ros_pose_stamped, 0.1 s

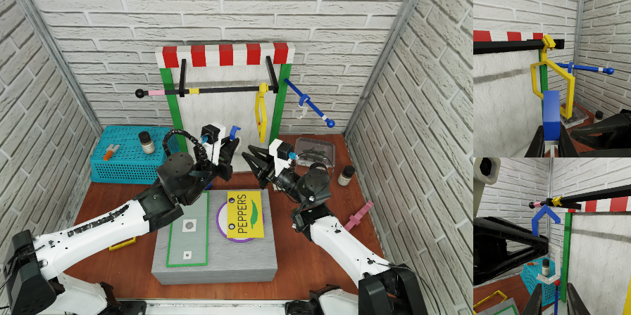R 327 -94 370, 55 80 25, 81 -58 4, 23. L 331 -49 408, 81 -59 5, -59 -81 0, 12. Camera -115 -57 903, 62 0 -78, 0 -100 1
right_pose: {position: {x: 0.3269, y: -0.0938, z: 0.3702}, orientation: {x: -0.537, y: -0.296, z: -0.708, w: 0.350}}
right_gripper: {position: 0.0232}
left_pose: {position: {x: 0.3309, y: -0.0486, z: 0.4082}, orientation: {x: 0.656, y: -0.211, z: 0.689, w: 0.224}}
left_gripper: {position: 0.0117}

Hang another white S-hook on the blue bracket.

right_pose: {position: {x: 0.3378, y: -0.0838, z: 0.3819}, orientation: {x: -0.532, y: -0.293, z: -0.715, w: 0.346}}
right_gripper: {position: 0.0247}
left_pose: {position: {x: 0.3309, y: -0.0486, z: 0.4082}, orientation: {x: 0.656, y: -0.210, z: 0.689, w: 0.224}}
left_gripper: {position: 0.0000}
